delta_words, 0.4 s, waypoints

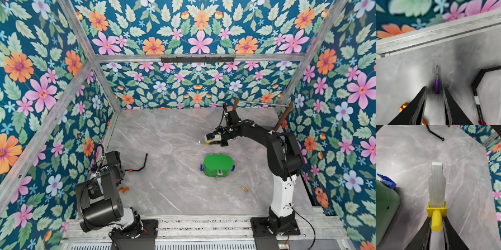R 117 797 518, -71 70 6, -23 -32 92, 19. L -403 870 324, -49 86 12, 27 2 96, 30. Camera 888, -1 78 63, 100 1 0

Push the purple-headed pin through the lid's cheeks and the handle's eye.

R close 19 L right 2 down 2 cw 1 tipright 1 close 5
